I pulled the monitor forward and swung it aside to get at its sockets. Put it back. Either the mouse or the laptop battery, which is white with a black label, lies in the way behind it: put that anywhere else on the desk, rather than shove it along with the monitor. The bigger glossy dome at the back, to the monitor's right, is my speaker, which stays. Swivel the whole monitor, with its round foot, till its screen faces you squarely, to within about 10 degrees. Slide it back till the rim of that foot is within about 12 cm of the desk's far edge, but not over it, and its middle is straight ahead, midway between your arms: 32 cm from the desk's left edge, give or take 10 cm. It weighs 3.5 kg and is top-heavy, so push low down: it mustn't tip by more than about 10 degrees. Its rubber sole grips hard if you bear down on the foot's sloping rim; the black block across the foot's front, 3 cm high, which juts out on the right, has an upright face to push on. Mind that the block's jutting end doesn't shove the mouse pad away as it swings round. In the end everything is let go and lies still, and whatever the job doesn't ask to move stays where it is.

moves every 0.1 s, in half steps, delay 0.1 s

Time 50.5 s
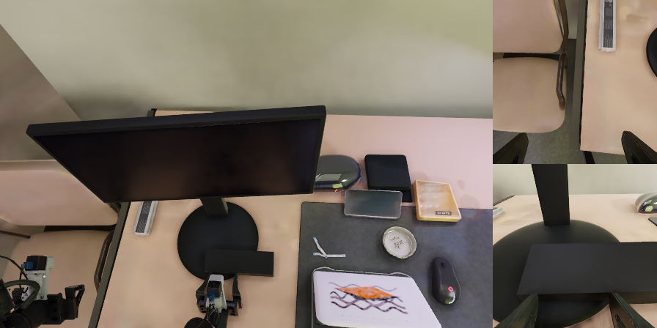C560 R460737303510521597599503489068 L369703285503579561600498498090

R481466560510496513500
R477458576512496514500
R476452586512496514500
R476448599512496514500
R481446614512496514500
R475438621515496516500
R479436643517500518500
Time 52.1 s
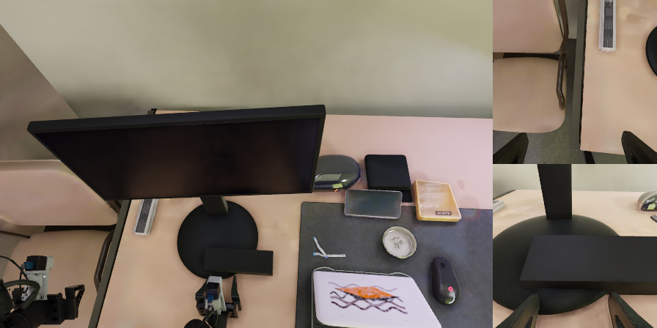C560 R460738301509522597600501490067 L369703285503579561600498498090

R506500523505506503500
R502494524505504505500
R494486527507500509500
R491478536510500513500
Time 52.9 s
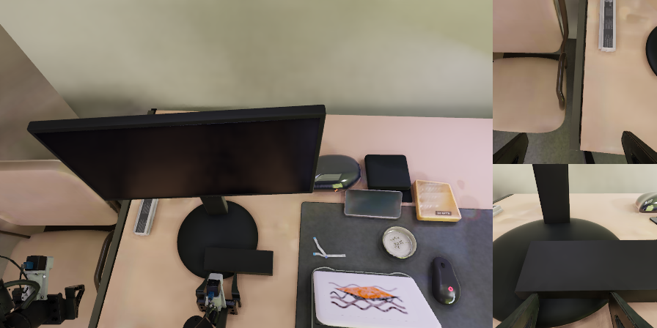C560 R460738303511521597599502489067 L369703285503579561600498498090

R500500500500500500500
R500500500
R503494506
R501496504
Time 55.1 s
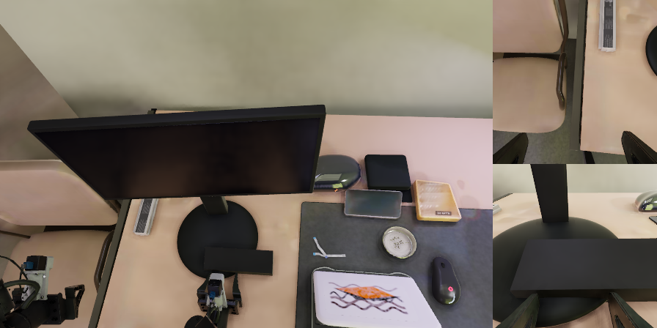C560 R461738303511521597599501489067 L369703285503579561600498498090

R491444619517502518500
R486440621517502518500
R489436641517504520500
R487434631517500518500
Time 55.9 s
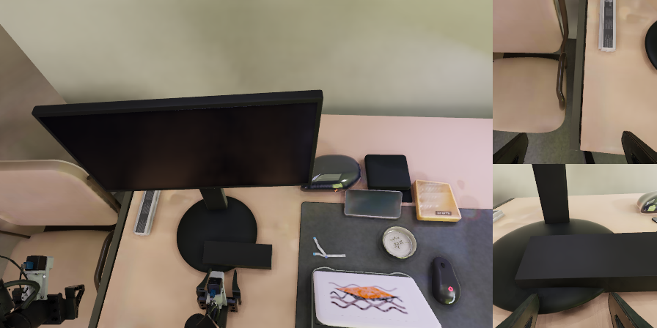C560 R460738305510521597599504489067 L369703285503579561600498498090

R502502500
hold
hold
hold
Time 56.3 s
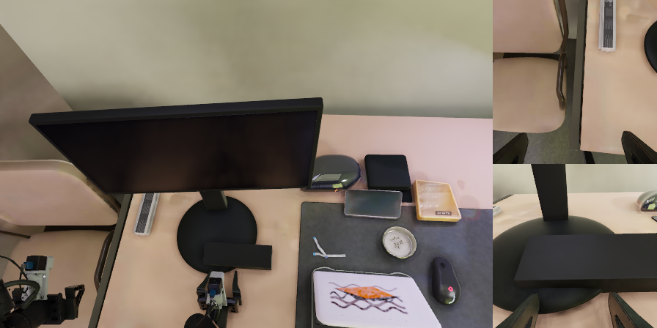C560 R460738304510521597599503489067 L369703285503579561600498498090

hold
hold
hold
hold
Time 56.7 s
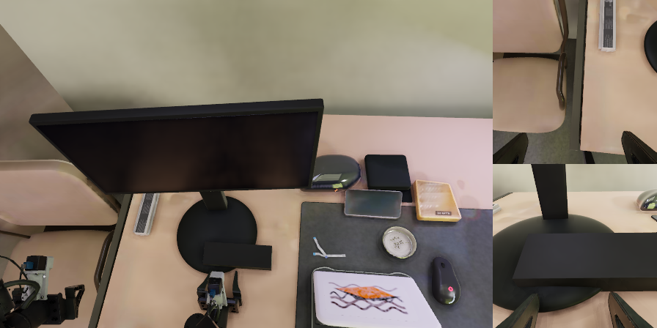C560 R461739304511522597599502489067 L369703285503579561600498498090

R501494508500502498500
R500490514502504498500
R497488521
R496486527
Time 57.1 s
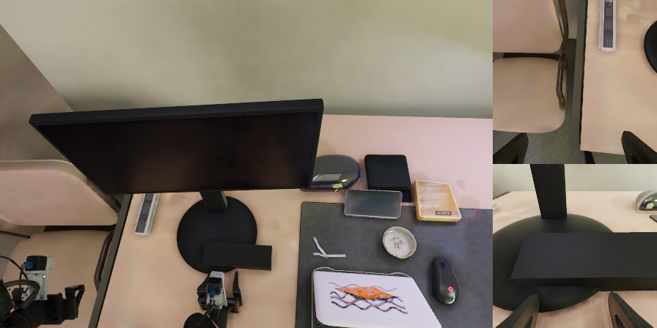C560 R461739305512522597599501488067 L369703285503579561600498498090

R495478531504500501500
R493472535505498505500
R489466538508498511500
R484456543512496514500
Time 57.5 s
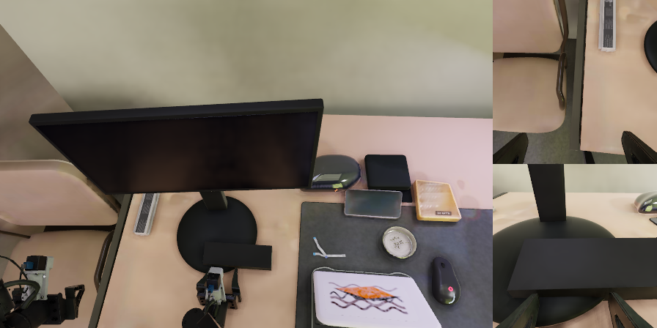C560 R461738307514522597599500486067 L369703285503579561600498498090

R485448561515496516500
R483440577515496518500
R483438589517496518500
R480434600517496518500
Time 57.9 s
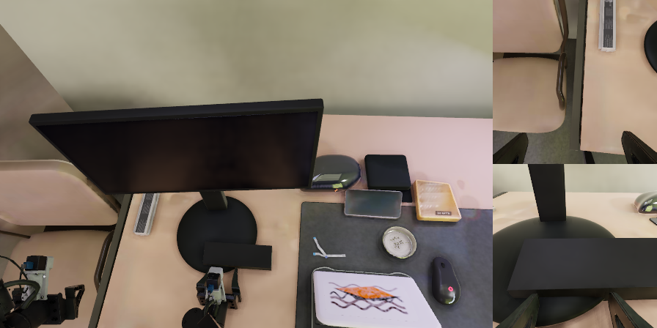C560 R461738307513522597599500486067 L369703285503579561600498498090

R487430617519496517500
R488426621519498519500
R481432620519494517500
R500500500500500500500
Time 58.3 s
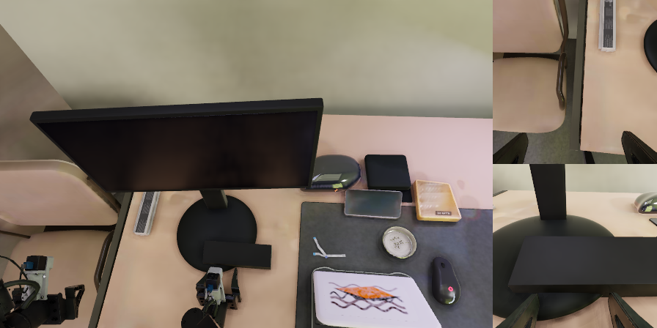C560 R460738307514523596599499486067 L369703285503579561600498498090

R500500500
R499498508
R493498509
R495500505
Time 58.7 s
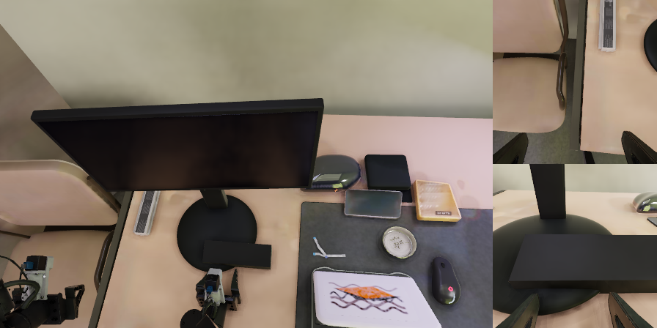C560 R460739306515523596599498485067 L369703285503579561600498498090

R495500505
R496494511501496504500
R496488517503494508500
R495490523503494506500
R494490525503494506500
R488488530505496507500
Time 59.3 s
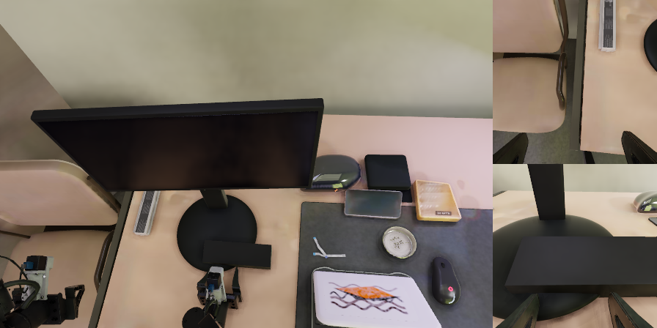C560 R461738307514523596599500486067 L369703285503579561600498498090

R487486532507496509500
R487478538510496513500
R485466549512496514500
R486458567513496516500
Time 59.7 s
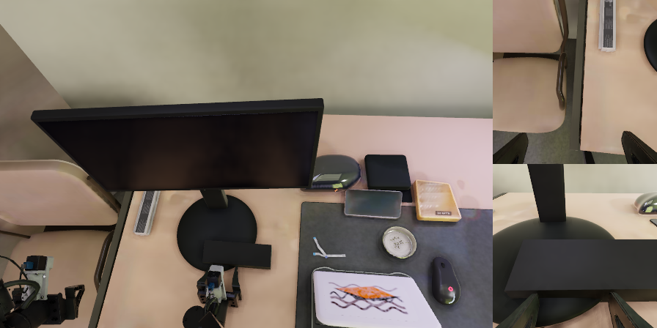C560 R461738308514522597599500486067 L369703285503579561600498498090

R486450583515496518500
R486446595517496518500
R485440605517496518500
R486436613517496518500
R490432625517498520500
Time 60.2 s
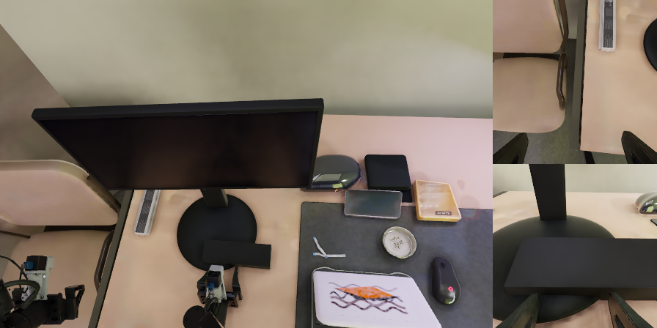C560 R461738308513522597599499487067 L369703285503579561600498498090

R490434623519498521500
R488438623519494519500
R495434642519498521500
R493438630517494518500
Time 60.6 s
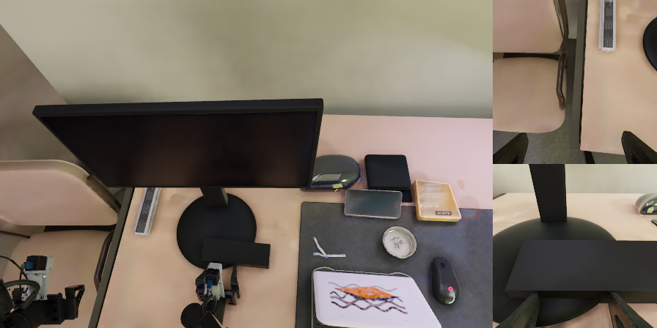C560 R460738309515522596599500485067 L369703285503579561600498498090

R500500500500500500500
R500500500500500500500
R502504490
R501502490
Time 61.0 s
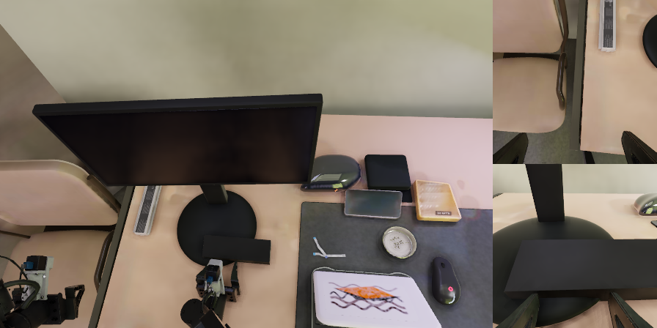C560 R461738312516522596599500484067 L369703285503579561600498498090

R501502492
R499500494
R499500494
R499500494
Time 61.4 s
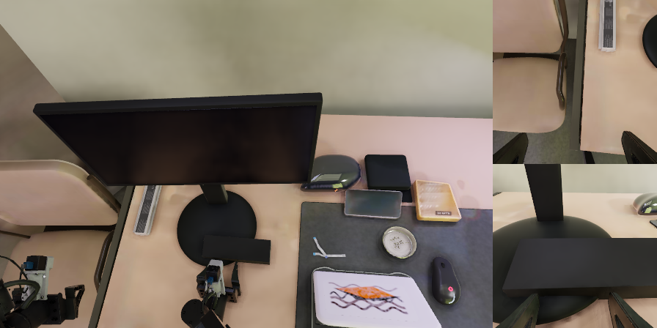C560 R461738311516523596599499483067 L369703285503579561600498498090

R496496499502496502500
R494496503503492504500
R494494511505492505500
R492496515503492506500
R495494523505494507500
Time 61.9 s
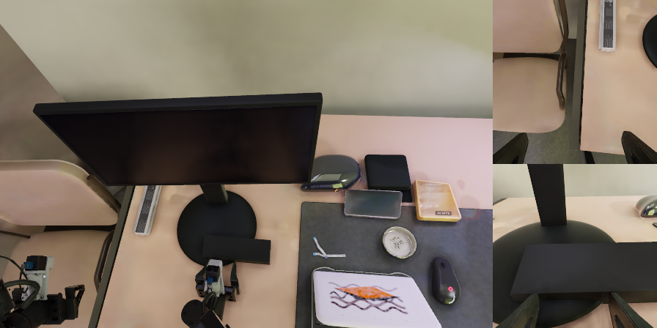C560 R460737312514520597599502485067 L369703285503579561600498498090

R495482531508496511500
R493476550510496511500
R494466568512498512500
R495464578512498512500
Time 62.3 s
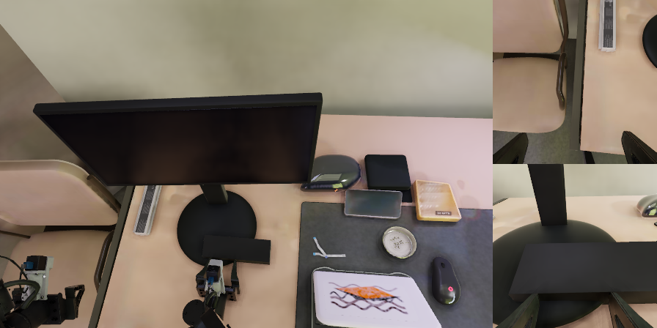C560 R460737312514520597599502486067 L369703285503579561600498498090

R493460588512496512500
R495456600512496512500
R494454610512496512500
R500450625514498512500
R499446630514498514500
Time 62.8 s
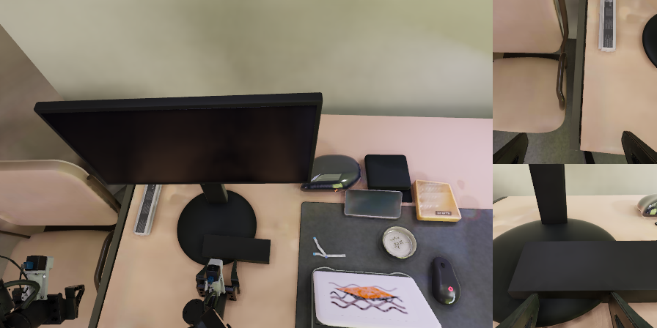C560 R460738312514521597599501486067 L369703285503579561600498498090

R495444628516496516500
R503440645517498518500
R502438635516494516500
R500500500500500500500
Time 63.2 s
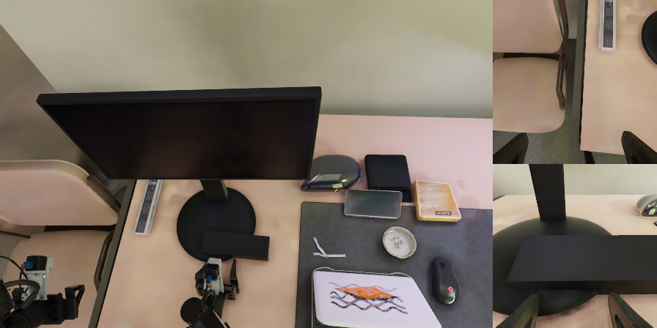C560 R459738314516521596599501484067 L369703285503579561600498498090

R500500500
R491494522
R493494519
R496498511
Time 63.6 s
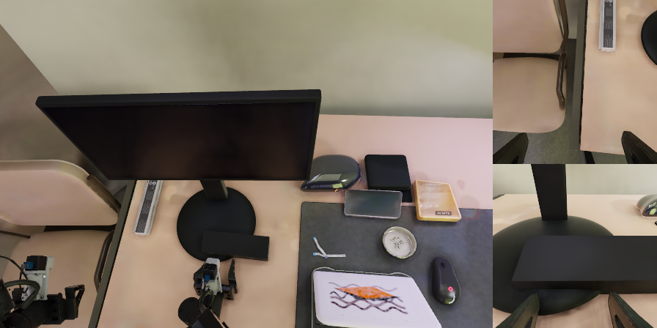C560 R459738313516521596599500484067 L369703285503579561600498498090

R495498509
R495498509
R500492516501494504500
R507490521501492504500
R506492525501492504500
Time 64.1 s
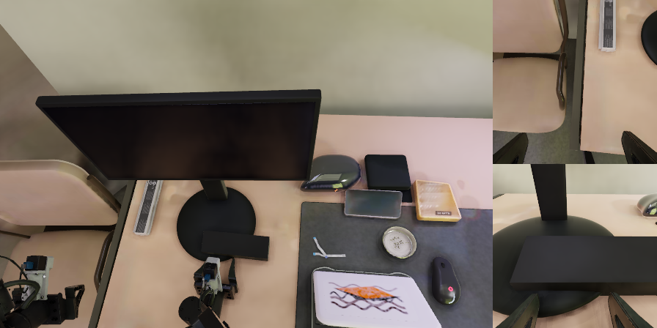C560 R459738314516522596599500484067 L369703285503579561600498498090

R498496525501494504500
R496486529503496506500
R497478537507496507500
R499466547510498511500
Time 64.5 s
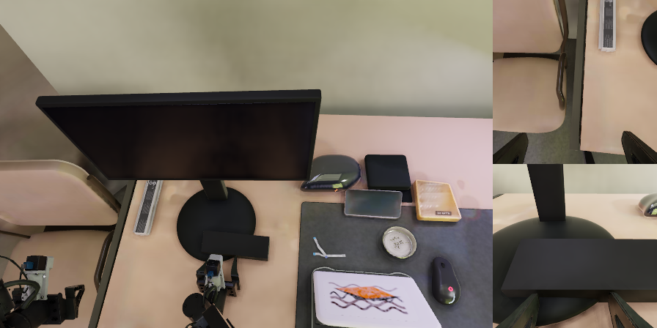C560 R460738315515522596599500485067 L369703285503579561600498498090

R500456557512498512500
R501448575514500514500
R503440590516500516500
R503436603516500516500
R503430613516498516500
R511428630518500515500
R512424634519500517500
R506428620518496515500
